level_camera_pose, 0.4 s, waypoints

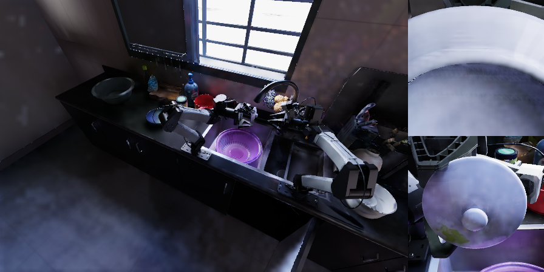R 342 569 658, -87 17 47, 48 1 88, 44. L 248 572 669, 86 -11 -49, -9 -99 7, 82. Camera 1068, 0 73 69, 100 1 0
R585642414413517547548501588044 L562643417586489451491401507082

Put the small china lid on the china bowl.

R582640416413516547548501588042 L562642417586488451490401507076
